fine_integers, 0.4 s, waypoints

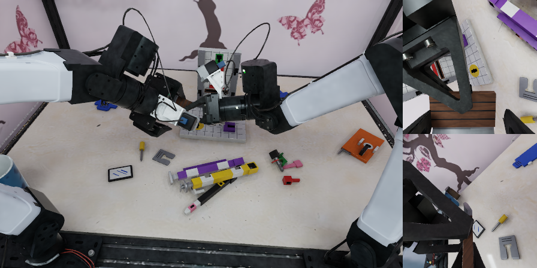R 275 60 161, 5 97 -22, 71 -19 -68, 7. L 273 84 167, 55 -47 -70, -59 38 -72, 78. Camera -193 5 543, 72 2 -69, 5 -100 3
27543,5963,16124,-17032,-6756,-6075,654,27273,8402,16669,-12235,23525,-10420,7821

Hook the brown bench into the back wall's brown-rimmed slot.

27287,6054,16036,-17027,-6801,-5959,0,24595,10520,20580,-12082,23462,-10698,7910
